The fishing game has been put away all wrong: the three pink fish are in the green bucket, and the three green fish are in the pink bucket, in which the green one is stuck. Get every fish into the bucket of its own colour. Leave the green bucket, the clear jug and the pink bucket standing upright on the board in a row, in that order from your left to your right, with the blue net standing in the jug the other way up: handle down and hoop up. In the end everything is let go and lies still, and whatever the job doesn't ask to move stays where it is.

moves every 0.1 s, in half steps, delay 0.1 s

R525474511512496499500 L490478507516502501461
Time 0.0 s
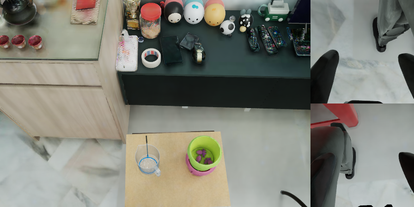C562 R561823267502591542599504487071e553738236 L450826252496597524600506493064e460736231

R549448521524490497500 L479456513532502502461
R564426542534486498500 L474436533546504501476
R563420554536488500500 L473430553552504501494
R561418559538488500500 L471424558552504499500
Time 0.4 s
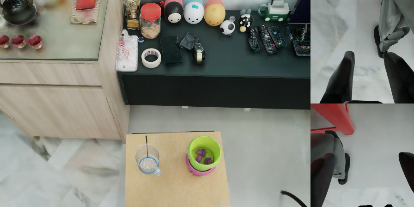C562 R570814271500584555600503496071e556736229 L447819253497591542599508491033e460734222

R561418556536490500500 L471422554550502497500
R557418561536492500500 L472414571548502495500
R550418567534492500500 L473408583548502495500
R542420572532492500500 L477404595544504494500
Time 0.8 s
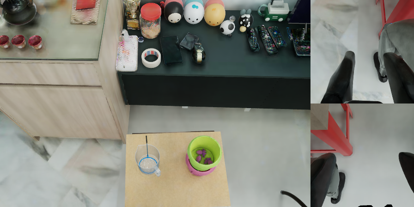C562 R580799281494570571600503505071e562734227 L443804266502574567599506490033e457732216

R538420576530492500500 L480404599539504492500
R528420580530492502500 L484406599535502492500
R519420585530492502500 L486408599533500492500
R504418580528486502500 L496408600529500492500
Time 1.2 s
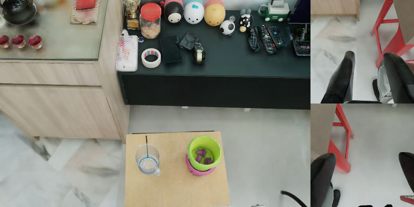C562 R583787294488558580599502513071e566732230 L442789283507559580599503489033e455731216

R492414576526482501500 L503406596525500491500
R472412565524476503500 L515404595518498493500
R457412558522472505500 L523404591514494495500
R460432540516478505500 L522424567508494496500
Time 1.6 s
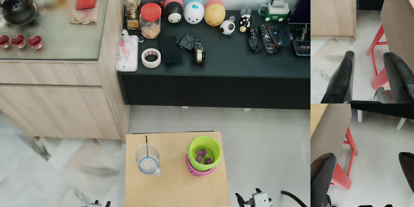C562 R577775304475548584596502528071e568731232 L445775298508551585599500490033e454731219

R473454523510486503500 L518448541
R483468513508490502500 L513464527
R485470513506492500500 L513464527
R485470513506492500500 L512464529504498500500
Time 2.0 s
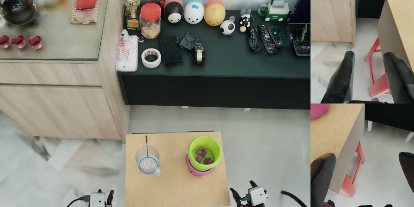C562 R572771306468546583594502535071e569730231 L448770303508552585600499491033e453732221

R485468513506492502500 L513464527
R485468511508492502500 L511464527504496500500
R489472509506494502500 L509468523
R489472509506494500500 L513468523502496500500
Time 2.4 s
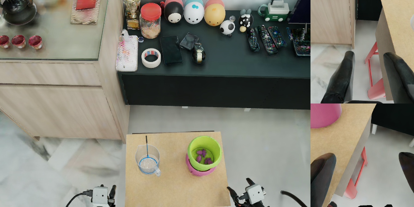C562 R570768307464545582592502539071e570730231 L450767306507552585600500493033e453733223

R487472511506492500500 L517466523
R485470511508492502500 L519464523502496500500
R483470511506492502500 L519466523
R483468513508492502500 L519466523500496500500
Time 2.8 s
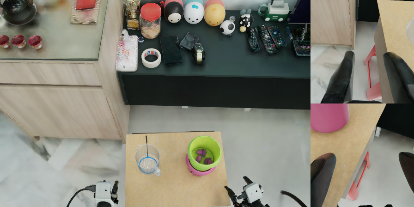C562 R566766308459544580589502545071e571730231 L453763310504553584600500495033e454734227

R483468513506490502500 L519466523
R483468513506490502500 L521466521500496500500
R487470513508492502500 L517470517
R485470513508494502500 L517470517
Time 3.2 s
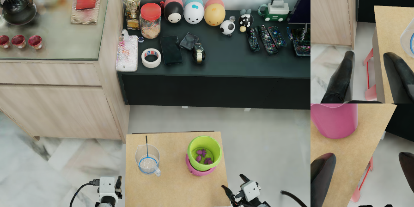C562 R563763308454543578587503550071e571729232 L456760313503555583600500497033e455735231

R485468513508492502500 L517468519502498500500
R481466513508492502500 L521466523500498498500
R481466515508492502500 L521466521500496498500
R481466515508492502500 L519466519
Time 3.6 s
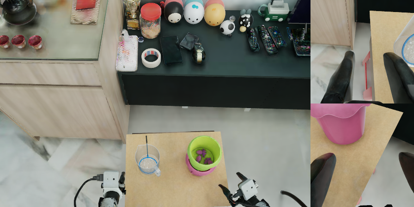C562 R560761309450541576584502554071e572729232 L460757316502557582600500498033e457736236

R483466515508490502500 L519466519500496500500
R483466513508490502500 L517466521
R485468511506492502500 L515470517500496500500
R485470511506494502500 L513474515
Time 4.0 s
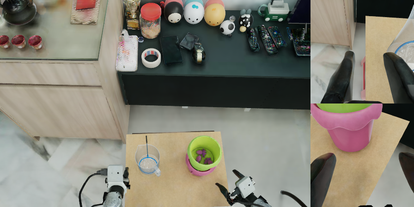C562 R556758310446540574581502558071e572729233 L463753319500559581600500500033e460736241

R487470511506494502500 L513472515
R487470511508494502500 L513472515502498500500
R489472511508494502500 L513472515
R491472512508494502500 L513474515
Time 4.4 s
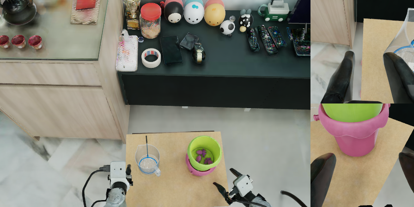C562 R554756311442539572579502562071e572728234 L465751321499560580600500501033e462736246

R491474512506496502500 L509476513
R493474512506496502500 L509476513504498500500
R493474510506496502500 L509478513
R495476510506496502500 L509478511
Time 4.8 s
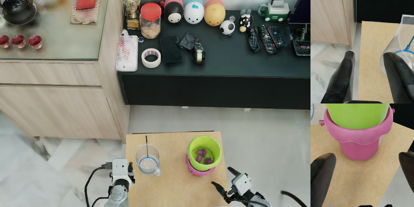C562 R552755311440538571577503564071e573728235 L467749322498560580600500502033e464736248

R495476510506498502500 L507480510502498500500
R495476510506498502500 L507480510
R495476510506498502500 L507482510
R497476510506498502500 L506484508
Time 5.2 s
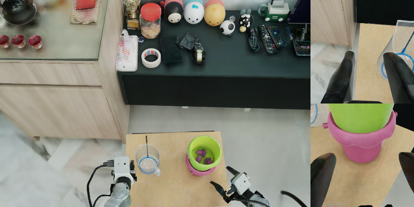C562 R551754311439538570576503565071e573728236 L468748323497561579600501503033e466735250

R497478510506498500500 L508482508
R497478510506498500500 L506482508e493496510
R497478510506498500500 L506482508e491496510
R499478510506498502500 L511482511
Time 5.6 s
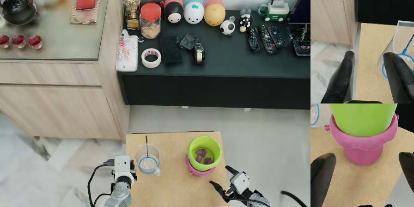C562 R550753312438538569575503566071e573728236 L467748323496562579600501504033e466735252

R500478508508498502500 L513480511504500496500
R500478508506498502500 L509480511
R499478510506500502500 L510482509
R499480510506500502500 L506484508
